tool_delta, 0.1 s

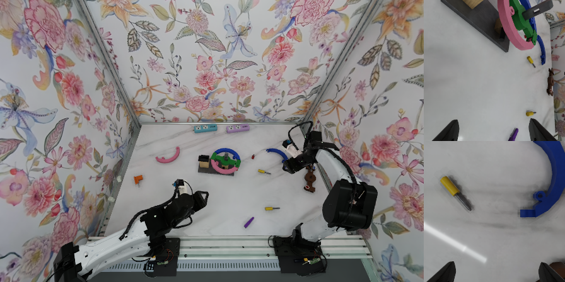R 399 768 470, -17 94 29, 86 0 51, 75. L -43 762 301, 52 56 65, 67 -74 10, 63. Camera 892, 0 77 63, 100 0 0

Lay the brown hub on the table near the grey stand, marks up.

R477529501497501507501 L500478492515508511499
